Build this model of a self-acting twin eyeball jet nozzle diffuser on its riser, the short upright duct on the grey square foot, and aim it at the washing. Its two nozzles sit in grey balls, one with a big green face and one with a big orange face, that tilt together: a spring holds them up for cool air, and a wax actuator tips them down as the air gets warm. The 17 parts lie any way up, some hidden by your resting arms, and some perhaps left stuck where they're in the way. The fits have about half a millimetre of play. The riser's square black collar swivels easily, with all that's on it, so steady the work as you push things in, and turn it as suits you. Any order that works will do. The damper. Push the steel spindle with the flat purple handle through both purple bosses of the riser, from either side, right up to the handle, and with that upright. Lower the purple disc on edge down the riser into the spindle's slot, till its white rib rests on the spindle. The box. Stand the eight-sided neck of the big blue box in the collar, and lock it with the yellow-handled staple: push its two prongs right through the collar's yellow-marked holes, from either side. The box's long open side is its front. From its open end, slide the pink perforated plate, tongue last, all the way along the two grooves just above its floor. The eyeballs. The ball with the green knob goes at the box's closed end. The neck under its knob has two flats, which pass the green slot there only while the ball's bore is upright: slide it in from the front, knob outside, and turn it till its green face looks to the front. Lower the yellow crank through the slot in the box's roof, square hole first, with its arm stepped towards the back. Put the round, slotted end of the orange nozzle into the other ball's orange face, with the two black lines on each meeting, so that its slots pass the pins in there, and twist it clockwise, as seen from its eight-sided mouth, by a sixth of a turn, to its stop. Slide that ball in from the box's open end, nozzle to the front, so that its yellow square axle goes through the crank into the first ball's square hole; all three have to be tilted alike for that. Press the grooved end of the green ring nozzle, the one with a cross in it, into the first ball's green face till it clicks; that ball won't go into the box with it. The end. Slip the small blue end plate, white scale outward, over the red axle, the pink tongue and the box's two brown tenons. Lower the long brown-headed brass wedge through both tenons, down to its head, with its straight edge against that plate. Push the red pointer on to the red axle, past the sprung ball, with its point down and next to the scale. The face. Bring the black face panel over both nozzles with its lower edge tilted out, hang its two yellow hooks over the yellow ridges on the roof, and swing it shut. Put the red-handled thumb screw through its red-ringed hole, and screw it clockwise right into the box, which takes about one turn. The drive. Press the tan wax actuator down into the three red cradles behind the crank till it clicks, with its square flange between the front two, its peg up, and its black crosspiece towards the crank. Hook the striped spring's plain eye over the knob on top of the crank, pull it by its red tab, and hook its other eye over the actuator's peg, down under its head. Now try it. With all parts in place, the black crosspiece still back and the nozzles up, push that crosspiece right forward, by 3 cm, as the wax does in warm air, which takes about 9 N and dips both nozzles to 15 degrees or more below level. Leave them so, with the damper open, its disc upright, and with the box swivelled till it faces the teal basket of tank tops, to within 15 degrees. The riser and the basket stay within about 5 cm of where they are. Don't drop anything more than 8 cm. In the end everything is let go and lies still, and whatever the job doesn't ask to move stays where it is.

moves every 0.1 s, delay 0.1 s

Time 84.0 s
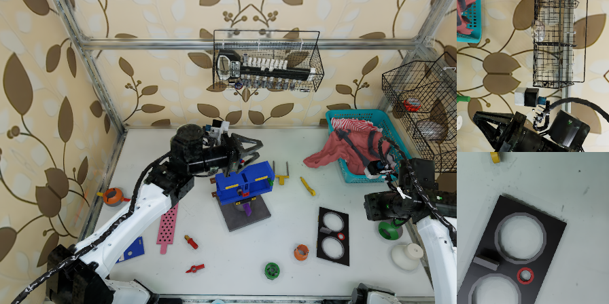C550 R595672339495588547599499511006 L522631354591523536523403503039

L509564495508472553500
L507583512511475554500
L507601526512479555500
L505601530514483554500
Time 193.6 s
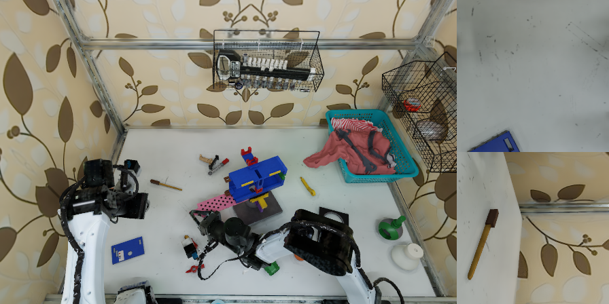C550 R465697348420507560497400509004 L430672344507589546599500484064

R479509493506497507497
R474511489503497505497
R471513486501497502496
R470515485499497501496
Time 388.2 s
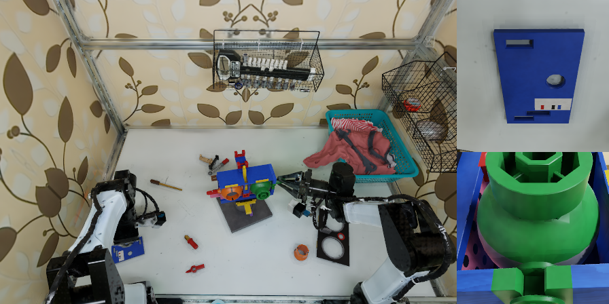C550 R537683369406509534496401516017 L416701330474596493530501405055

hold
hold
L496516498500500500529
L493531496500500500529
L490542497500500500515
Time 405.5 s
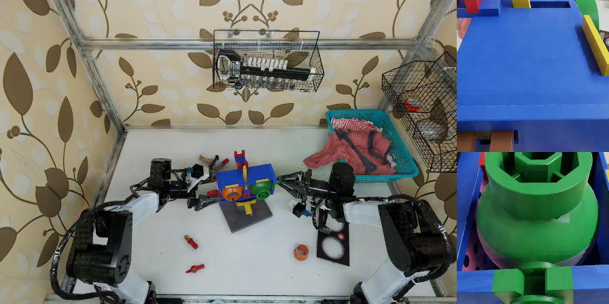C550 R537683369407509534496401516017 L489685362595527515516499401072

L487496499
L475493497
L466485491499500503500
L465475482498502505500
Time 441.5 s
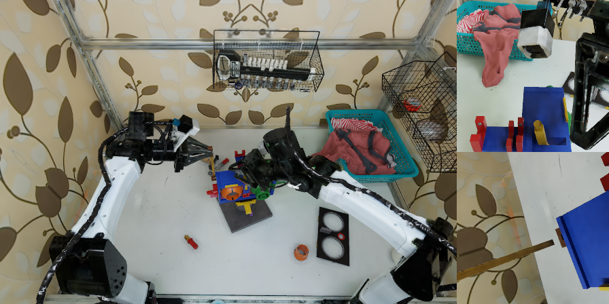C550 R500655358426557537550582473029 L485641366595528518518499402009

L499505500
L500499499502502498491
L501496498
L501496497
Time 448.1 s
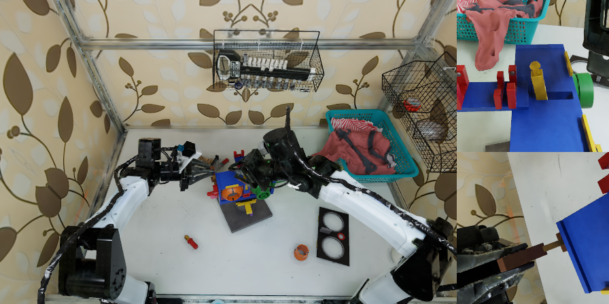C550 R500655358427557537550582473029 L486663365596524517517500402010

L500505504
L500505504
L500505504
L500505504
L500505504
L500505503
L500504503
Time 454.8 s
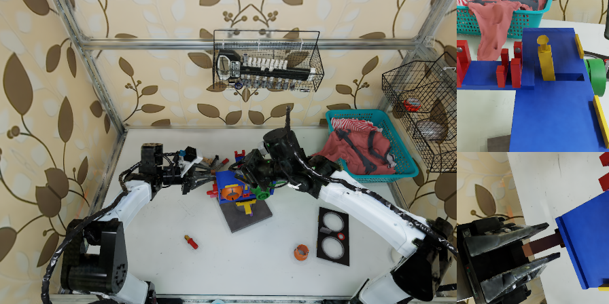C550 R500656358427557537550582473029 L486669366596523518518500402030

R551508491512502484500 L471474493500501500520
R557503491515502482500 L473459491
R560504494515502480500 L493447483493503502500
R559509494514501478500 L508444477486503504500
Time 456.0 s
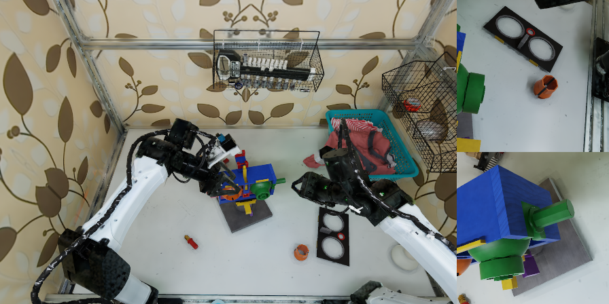C550 R548663349462574555587550494029 L505653345581558492520459411058

R558516486500494476500 L542553473479474544500
R557516485498493477500 L542551475486472544500
R556516484497492477500 L540550476494469541500
R554515483496491478500 L539549478501468539500
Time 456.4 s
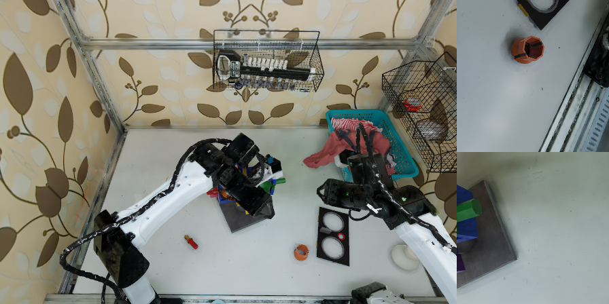C550 R566666346477579556595530497029 L525666331555582485547455424058

R552515481494489480500 L539548479509467535500
R551515481493488481500 L539546481514467532500
R545514482492487484500 L534543485519469525500
R537513483492487486500 L529539490521470520500
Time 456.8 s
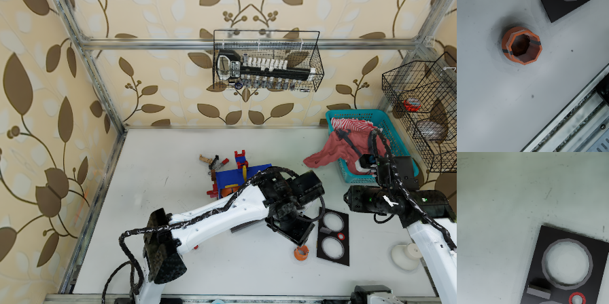C550 R586669343492584553599510499029 L544678317530595498572476435058

R524510486493488490500 L515530500519475515500
R514508490494489494500 L508521507517480511500
R505506494496492497500 L496513514513485509500
R500505496497494500500 L491509516510489508500
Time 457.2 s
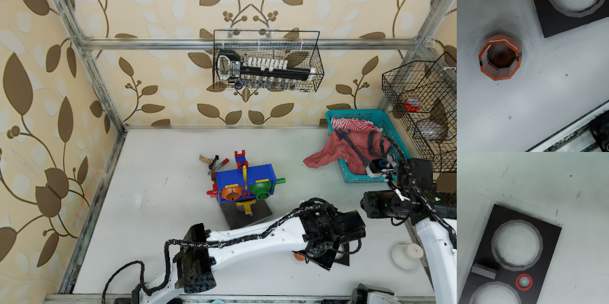C550 R596671340498587549600498506029 L554685311519597514584491446058

R497503497498496501500 L489508514508493507500
R497503497497498502500 L490510511507495507500
R497503497497499502500 L491511510506497507500
R497503497497499503500 L491511510506497507500
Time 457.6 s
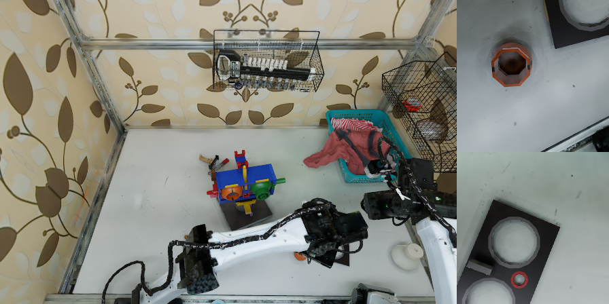C550 R596672339498588548599497510029 L553685312517597518587494451058

R498502498498500502500 L493511509505498506500
L495508506503499504500
L497504504502499502500
L498502501
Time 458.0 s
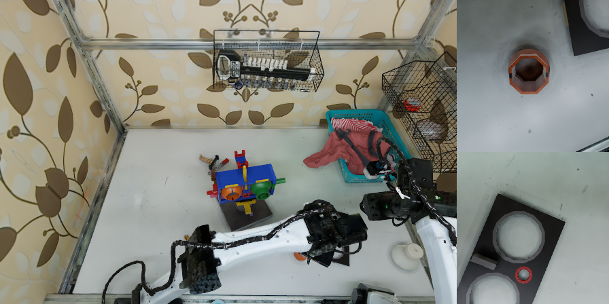C550 R595672339496589546599498511029 L552687314512597523588500452058

L498502499
L498502499
hold
hold
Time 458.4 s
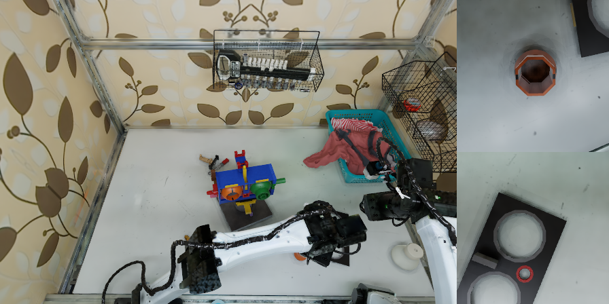C550 R595673339496589546599499511029 L551688315510597523588502453058

L502497499
L502497500
L502497500
L501497500
L502497499
L502497499
L502498499
L501498500
L501498500
L501498499
L501498499
L501498499
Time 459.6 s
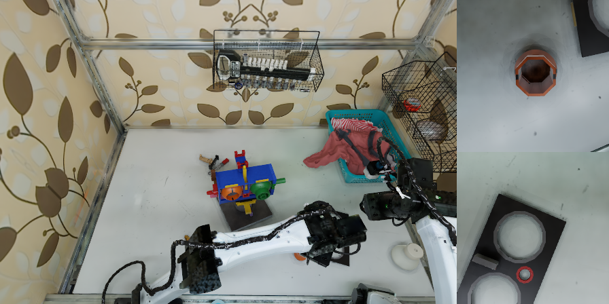C550 R595672339496589546599499511029 L551688315511597523588502453058

L500498500
L503514504
L505531509
L507545512500499500500
L509547516
L513541517501498496500
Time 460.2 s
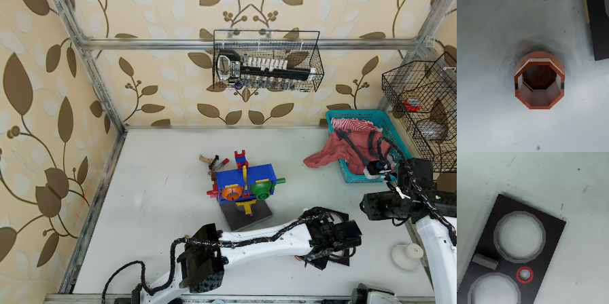C550 R595672339496589546599499511029 L551698316508597522588503453058

L513541516501499497500
L511536512
L508535510
L504531507
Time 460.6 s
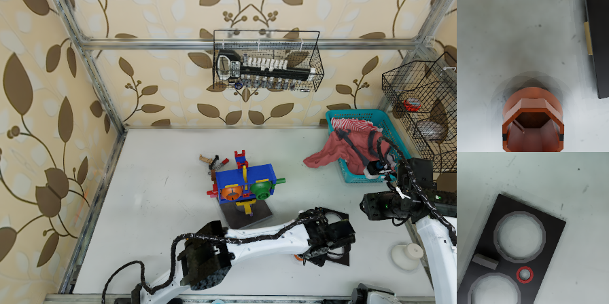C550 R595672339496589546599499511029 L554706320513596524589499455058

L501526506
L500521504
L498518504499501503500
L496518503499501504500
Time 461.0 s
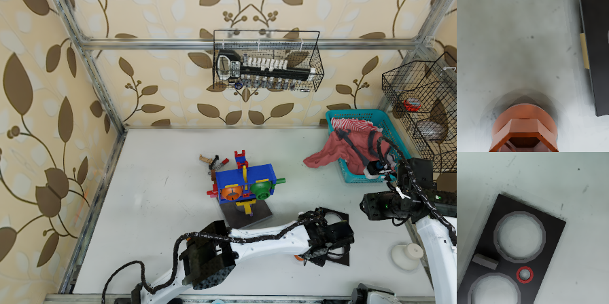C550 R595672339496589546599499511029 L556709321514596524589498455058

L495518503499501504500
L494519502499501505500
L494518502499501505500
L495516502499500504500
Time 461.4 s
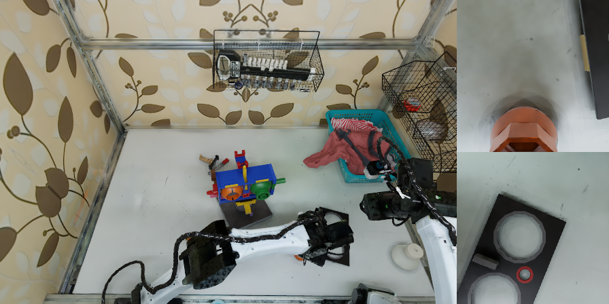C550 R595672339496589546599499511029 L556710321514596524589498455058

L496510501
L499504500
hold
hold
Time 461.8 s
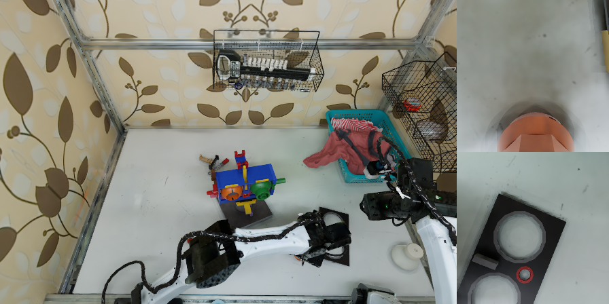C550 R595672339496589546599499511029 L555714322511597523589501455058

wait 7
L501498500
L501498500
hold
L500499500500500500460
L500499500500500500460
L500499500500500500460
L499500500500500500466
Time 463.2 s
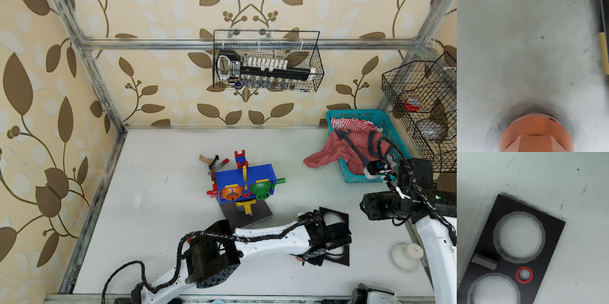C550 R595672339496589546599499511029 L555714322511597523589501455035

L500500500500500500466
L500500500500500500466
L499500500
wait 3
L500493499
L501486497
L499473498502503500490
L496463500503505499490
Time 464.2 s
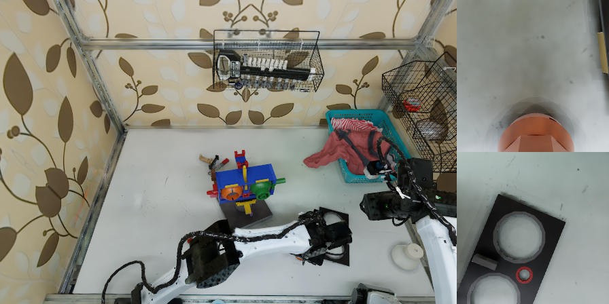C550 R595672339496589546599499511029 L555711322512597523589500455035

L483465503512513500490
L473464506521521500490
L468460509529527500490
L475458514534529498490
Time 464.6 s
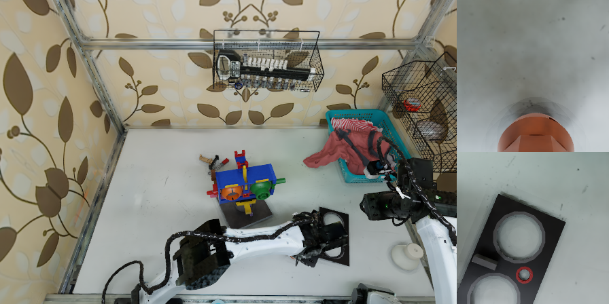C550 R595672339496589546599499511029 L547708321510595529583508444035

L480460519538529498490
L479464521540527500490
L478463522541525503490
L478460522542523504490
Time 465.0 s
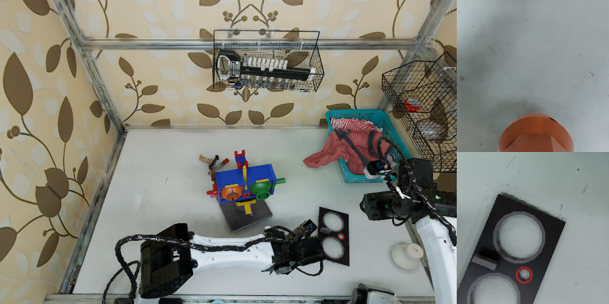C550 R595672339496589546599499511029 L536702323518584551562531428035

L477457522543520507490
L474456521544517509490
L471455520544513511490
L468455520544509513490
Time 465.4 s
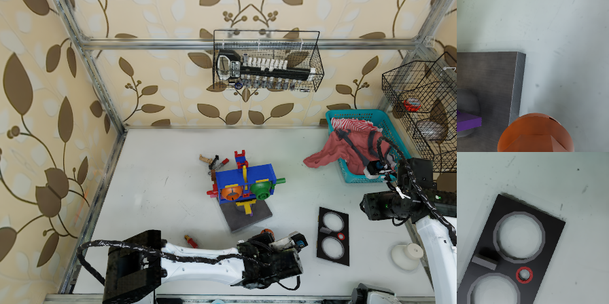C550 R595672339496589546599499511029 L525697326524564573538563432035

L464453520543504516490
L462453519542500518490
L462454517537496518490
L462456514533492517490
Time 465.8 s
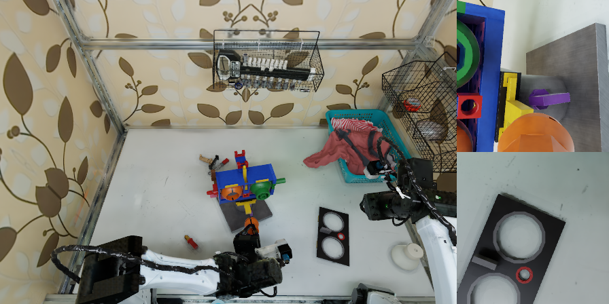C550 R595672339496589546599499511029 L513691331521538590514590458035

L471461511526492512490
L477467508520492507490
L485474505513494502490
L490478503508495497490
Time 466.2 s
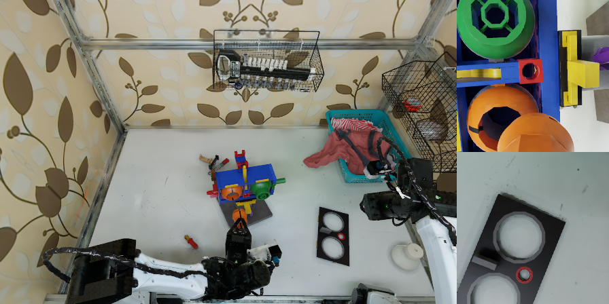C550 R595672339496589546599499511029 L506685333513520597497598480035

L493481502506496495490
L494485501504497494490
L494487501503497494490
L494489500503497495490
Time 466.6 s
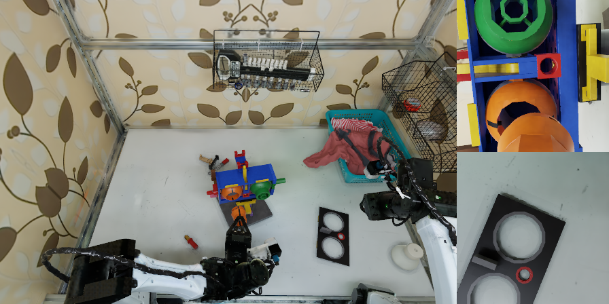C550 R595672339496589546599499511029 L505682334512516598497599484035

L494491500502497495490
L496495500501498497490
L498498501
hold
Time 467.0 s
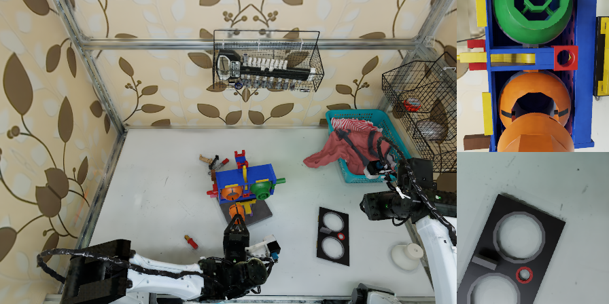C550 R595672339496589546599499511029 L504680334510513599501599487035

hold
hold
R492503505507489501500 L500502505
R483505510514478501500 L499503510
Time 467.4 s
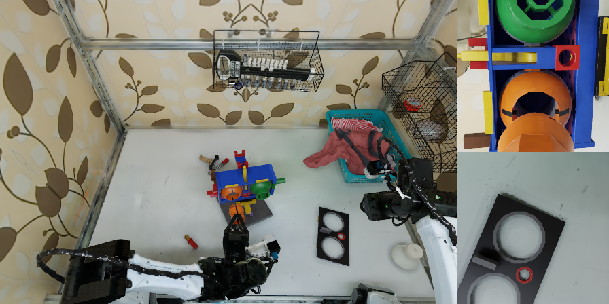C550 R595672339496588547599498511029 L504679334510513599502599487035

R475507514520469501500 L498504514
R470506516523463500500 L500504516
R468503520526461499500 L504503515500503500490
R468502521529461498500 L506503513500504500490
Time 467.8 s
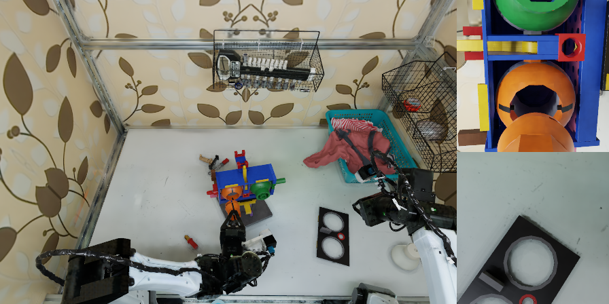C550 R590675342483580557594495534029 L501680338507513599503599487035

R467500520531461497500 L507504510500504501490
R467498519532461496500 L508504507499504501490
R467496519534462495500 L508504504499504501490
R467496517535463495500 L507505503499504502490
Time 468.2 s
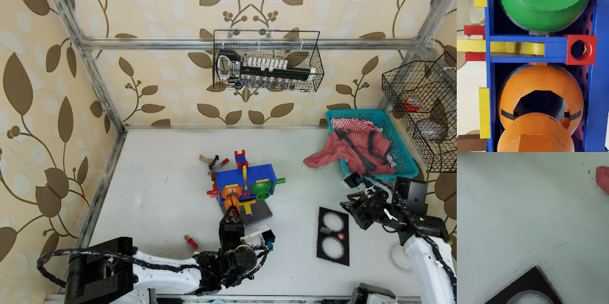C550 R582678348461563567574478564029 L501680341507512599504599488035

R468497516536464494500 L507505502499504502490
R469496515536464493500 L506506502499503503490
R469496515537465493500 L506506502499503503490
R469496513538466493500 L505506501499502502490
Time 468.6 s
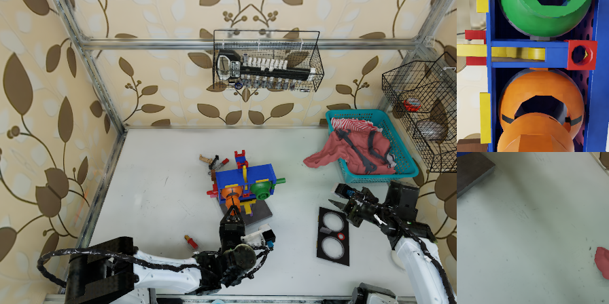C550 R575680352445547569554456572029 L501680341509512599504599488035

R468497510539467493500 L503503501
R468496509540468492500 L502501500
R469495508541469492500
R470495507542469492500
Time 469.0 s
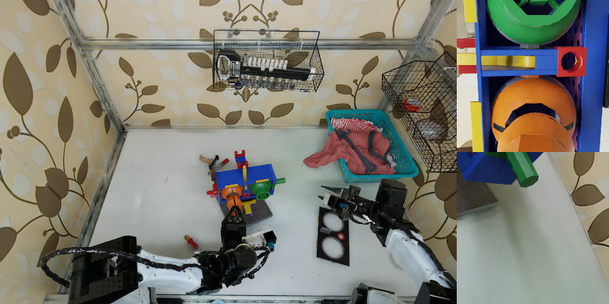C550 R567682358427528562526427563029 L502681341510513599502599487035

R470496505542470493500
R471497503542471493500
R473497500540473494500
R475496499538476494500
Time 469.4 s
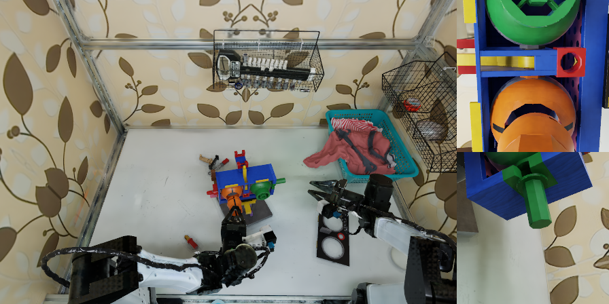C550 R560684363414514549507408539029 L503681341510513599502599487035

R481493498531481496500
R486491498525485497500
R491492495516490498500
R493495494509493499500
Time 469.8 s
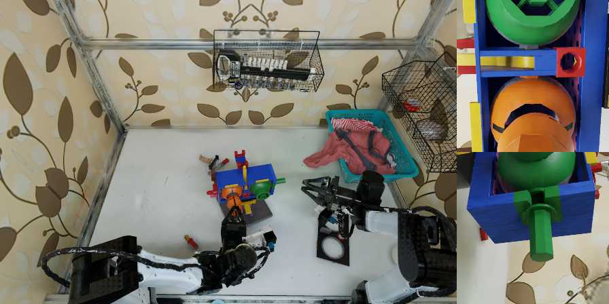C550 R556683364409507540500401517029 L503681341510513599502599487035

R494499493504494500500
R495501494502495500500
R495501494501496500500
R495502495500496501500
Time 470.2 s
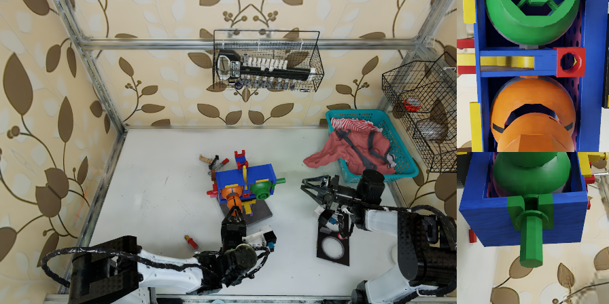C550 R555681363408505538499401510029 L503681341510513599502599487035

R496503495499497501500
R498503497
R499502497
R500502498
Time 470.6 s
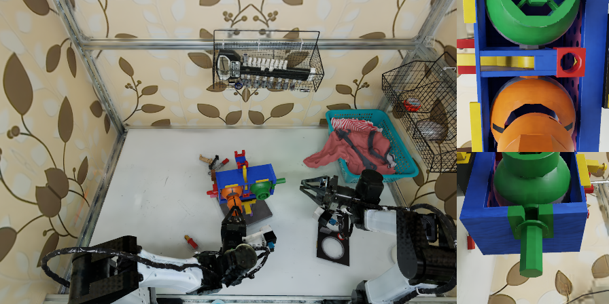C550 R554681363406504535499400509029 L503681341510513599502599487035

R500502499
R500502499
R500502499
R500502499
R500502499
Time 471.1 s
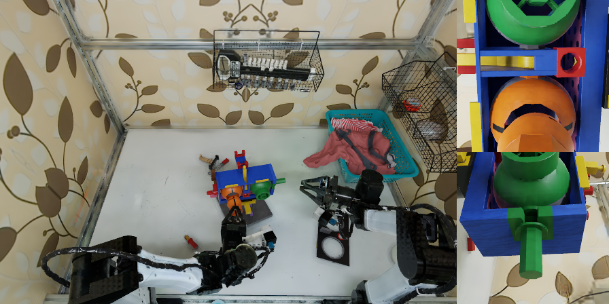C550 R554681362406504535499400509029 L503681341510513599502599487035

hold
hold
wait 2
R484501507
R467502513501500500500
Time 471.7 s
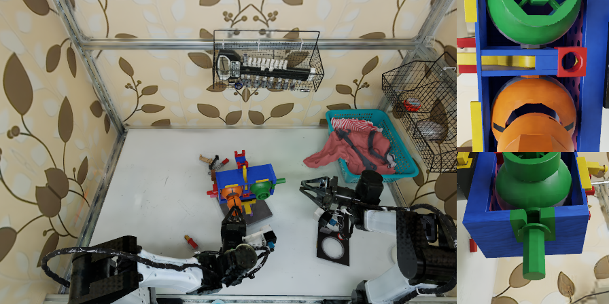C550 R554682362406504534499401510029 L502681341510513599502599487036

R460503517502501500500
R465499522503504500500
R477492525505507500500
R484489524506507501500
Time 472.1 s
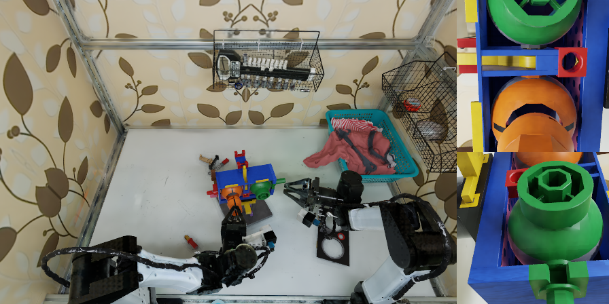C550 R541686363405505530498401513029 L502681341510513599502599487036

R491490520505506501500
R495492516504505501500
R498493513503505500500
R499495512502504500500
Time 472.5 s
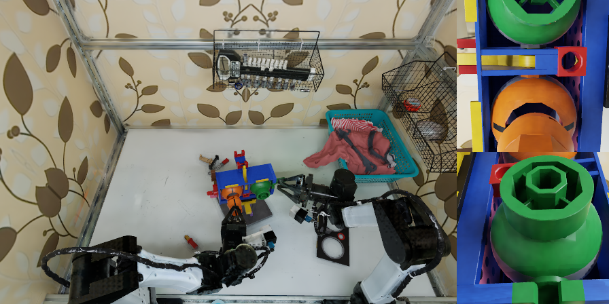C550 R537684366405504532499401510029 L502681341510513599502599487036

R500495511502504500500
R501495510502503500500
R501495509502503500500
R501495509502503500500
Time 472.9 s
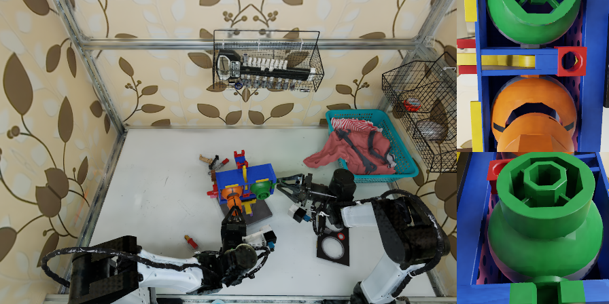C550 R536684366406504533500401510029 L502681341510513599502599487036

R501496507
R501497504
R500499502
hold
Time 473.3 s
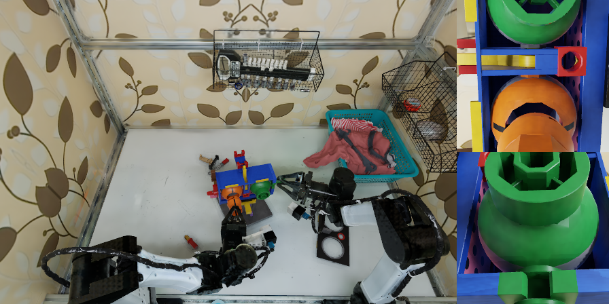C550 R537683368406503535500400509029 L502681341510513599502599487036

R500499500500500500495
R500499500500500500495
R500499499500500500494
R500499499500500500494
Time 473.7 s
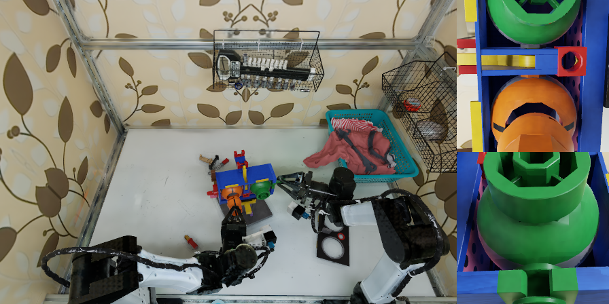C550 R537683369406503535500400509023 L502681341510513599502599487036

R500499499500500500494
R500499499500500500494
R500500499500499500494
R500501499499499500494
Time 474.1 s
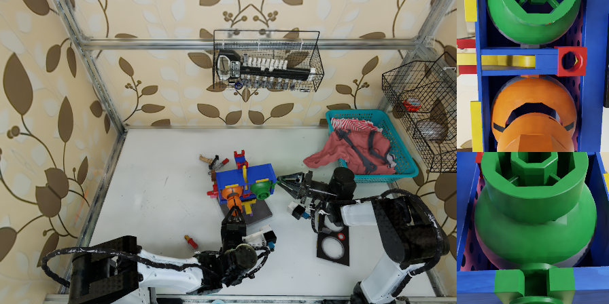C550 R537683369406503535500400508017 L502681341510513599502599487036

R500501499499500500495
R500501500499500500495
R500501500499500500507
hold
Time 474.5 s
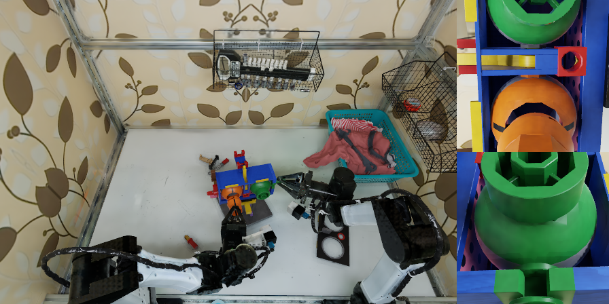C550 R537683369406503535500400508017 L502681341510513599502599487036

hold
hold
L500501503501499500490
L499501507502497501490
L499501508502496500490
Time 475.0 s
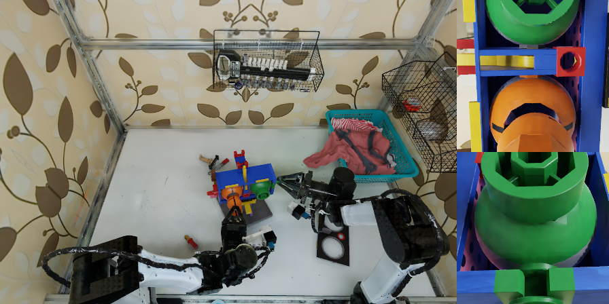C550 R537683369406503535500400508017 L503682342510513599502599487036

L498498507502496499490
L499494505502497498490
L499494503502498498490
L499495503
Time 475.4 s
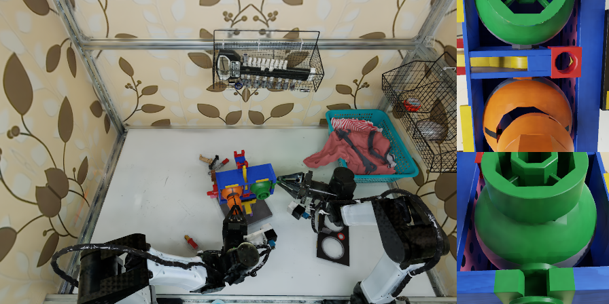C550 R537683369406503535500400508017 L503682343507512599501599488036

L498497502
L498497502
L498498502
L499499501
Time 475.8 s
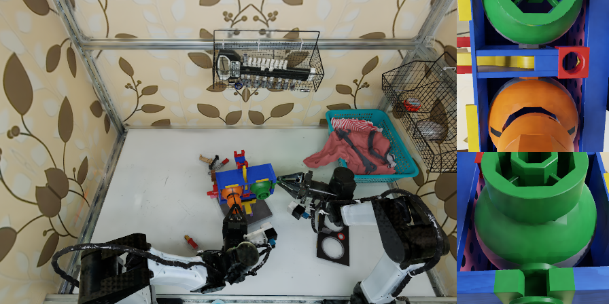C550 R537683369406503535500400508017 L503681343506511599502599489036

hold
hold
hold
hold
